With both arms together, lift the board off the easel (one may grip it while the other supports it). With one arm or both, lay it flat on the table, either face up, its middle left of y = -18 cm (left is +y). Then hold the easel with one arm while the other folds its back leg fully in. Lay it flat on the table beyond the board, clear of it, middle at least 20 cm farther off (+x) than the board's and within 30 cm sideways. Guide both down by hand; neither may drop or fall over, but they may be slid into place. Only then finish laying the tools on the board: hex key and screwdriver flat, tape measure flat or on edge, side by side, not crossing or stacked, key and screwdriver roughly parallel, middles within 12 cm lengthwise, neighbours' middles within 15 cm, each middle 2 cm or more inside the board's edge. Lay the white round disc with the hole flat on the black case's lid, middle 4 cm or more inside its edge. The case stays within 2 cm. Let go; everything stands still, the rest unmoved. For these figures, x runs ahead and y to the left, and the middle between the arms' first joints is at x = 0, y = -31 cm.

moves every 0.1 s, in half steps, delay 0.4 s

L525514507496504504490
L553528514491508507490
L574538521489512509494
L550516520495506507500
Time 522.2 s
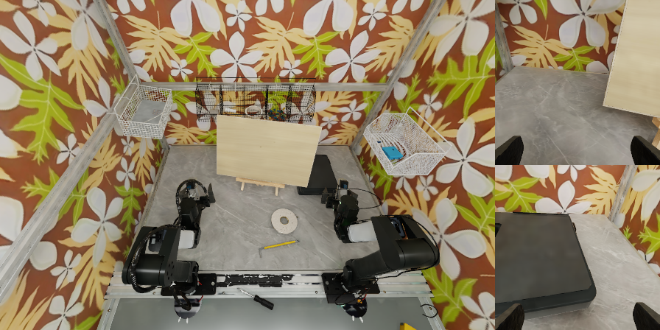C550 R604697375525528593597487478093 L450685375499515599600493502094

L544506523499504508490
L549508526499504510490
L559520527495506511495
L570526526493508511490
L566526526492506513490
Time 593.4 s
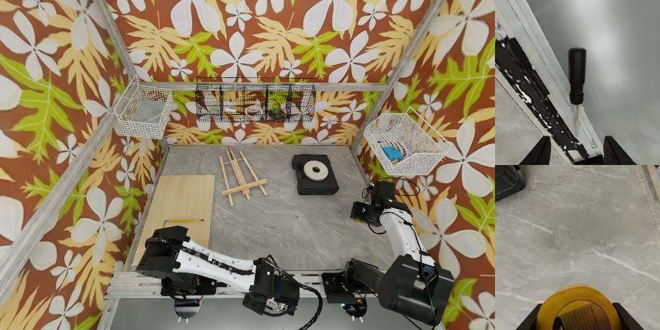C550 R618697343516593533592498461055 L510703271499600499458499409047

L515526494
L530550487502502500500
L542572483
L536582486
L523588489499502494500
L509566491499502494500
L509544493499502494500
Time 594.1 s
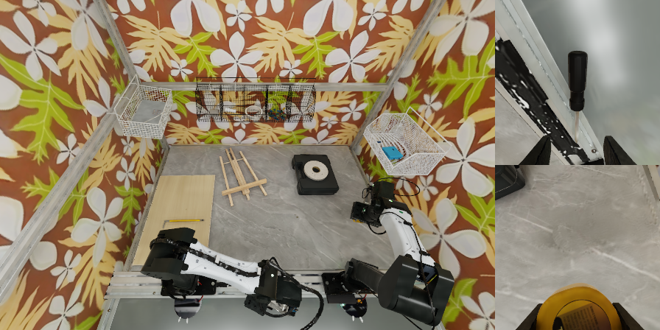C550 R618697342516593533592498461055 L511707270496600500458498409047

L511524493499502492500
L507516493499502494483
L498514496498502498483
L494512495500502500491
L492510497
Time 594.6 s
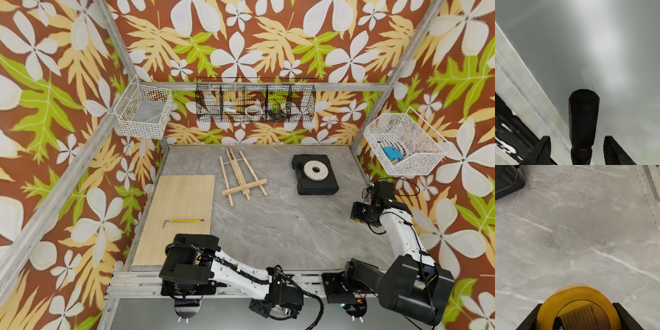C550 R618697342516593533592498461055 L515720270497600500458499409047

L492510497
L490510497
L492508497500502502470
L494504497500502500470
L498502498500500500480
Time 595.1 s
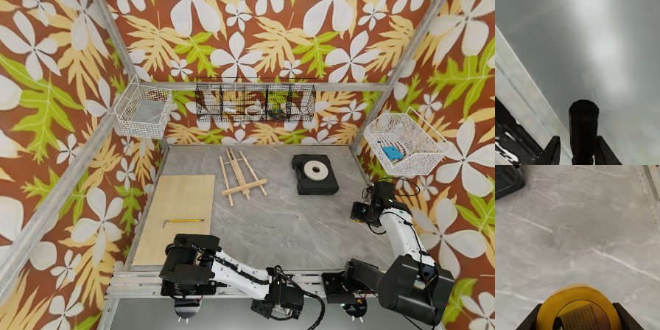C550 R618697342516593533592498461055 L516720269499600500458499409031

L498502498500500500480
L496502500500500500480
L503484506
L511466511
R476498515500488498490 L512450536500496500490
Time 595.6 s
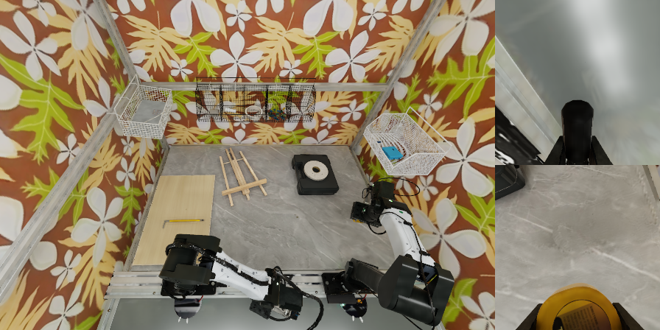C550 R618697342516593533592498461055 L515721269498600500457500410021

R452498529502474498490 L512434556498494500490
R450496531502472498490 L511436560498492498490
R448494534504470498490 L497442564498492496490
R441490540506468499490 L487452565498492496490
R425492538506462499490 L473460575498490496490
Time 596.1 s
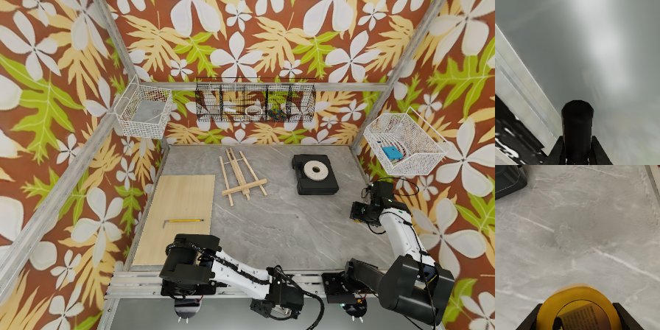C550 R616697343515593533593498464055 L515719271497600501458499409021

R420492533508462499490 L462466582500488498490
R421494525508464501490 L455470575500490500490
R419494519508468501490 L450472571500490500490
R416496513510470501490 L446474568500490498490
R416498509510472503490 L440474566500490498490
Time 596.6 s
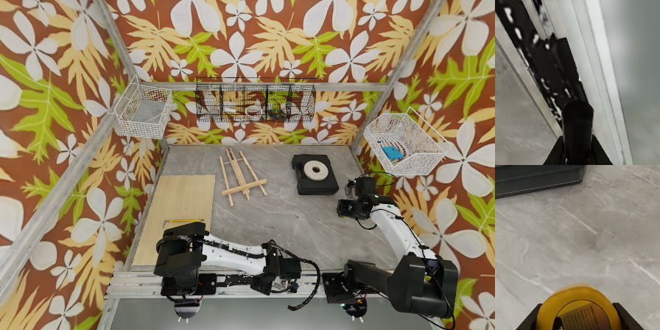C550 R603697348507593535599498486055 L514713286498600500467500406021

R417500505510474503490 L437476561500488498490
R419502503508476503490 L435476559500488498490
R420506499508478503490 L433478555500488498490
R421510501506480503490 L428480548500488498490
R421510501506480501490 L423482542500488498490
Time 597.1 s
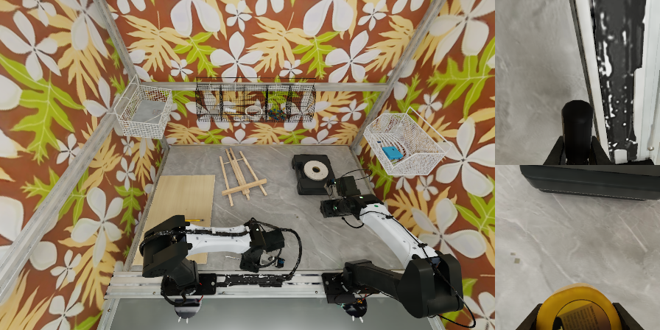C550 R586697349496592539599499512055 L504710300498600500479499402021

R423510503506480501490 L422482535500488500490
R419504505508478501490 L420484533500490500490
R416498511512478503490 L418486531500490498490
R416494515513478506490 L418490527500490498490
R412490516513478506490 L427492538
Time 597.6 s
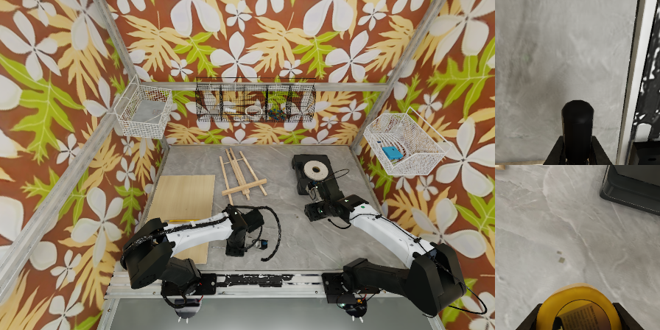C550 R568698348486591539595501532055 L490709312498600500492500400021

R410490516513478506490 L438496549
R410490514513478506490 L445498558500508498490
R410490514513476508490 L450500565500512498490
R410492514513476506490 L455498575502512496490
R408492514511474505490 L460494584507512495490
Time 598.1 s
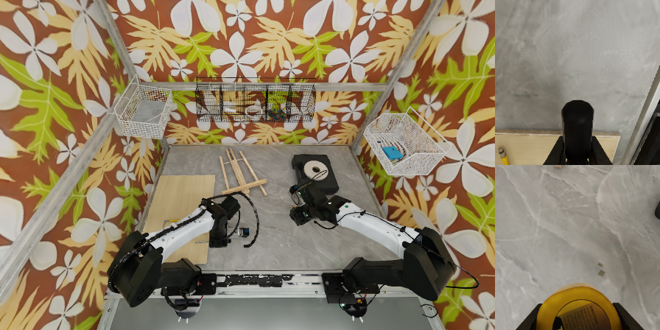C550 R552700346478590537587500550055 L474708319498600500505500400021

R404492509511472505490 L460492588509512495490
R403492507513470508490 L458492588509512495490
R405492505511470507490 L456492586509510495490
R405494499511472507490 L452492587509510495490
R404494495509474507490 L452494587507510495490
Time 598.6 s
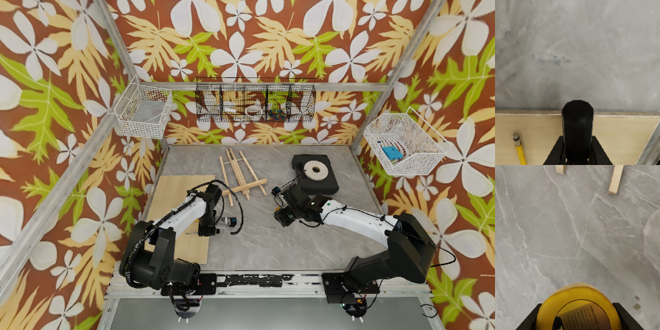C550 R535701346471589535577500564055 L461712330497600496506496400021

R405496489509474509490 L452494585506508497490
R406498481509478509490 L452494585506508497490
R406500477507480509490 L450494583506508497490
R408498473507482509490 L448494583506506497490
R406498475507484509490 L451494577506506497490
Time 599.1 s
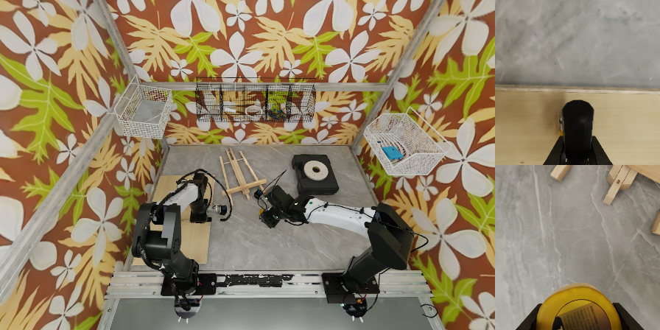C550 R518702344463587533565499576055 L451714345497600497505497400021

R408498475507484511490 L454494571504506496490
R410500476507486511490 L456492565504506496490
R412502476507486509490 L471490545502504496490
R412500476507488509490 L486488521
R408500475507488509490 L497486506
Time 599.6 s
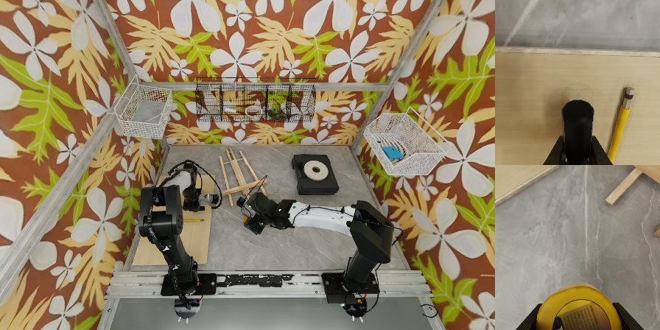C550 R502703338457586528553499585055 L441716359497600498503498400021

R414500476507488511490 L500486504
R424500479505490509490 L500486504
R439500485505492509490 L500486504
R447498490505494507490 L500488504
R455500491505494507490 L500492502
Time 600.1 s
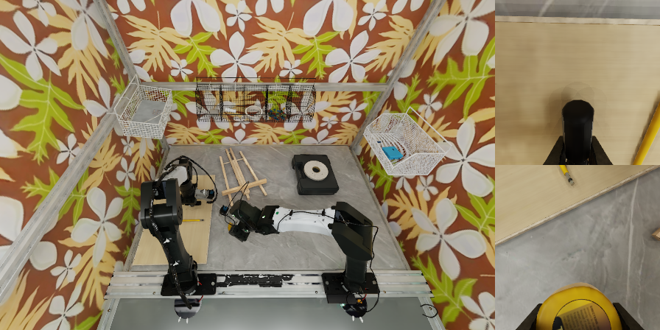C550 R486705331451584524543499590055 L436717365497600499502499400021

R459500491503496506490
R465500492504496504490
R468498494504496504490
R468498494504496504490
R473500493504496504490
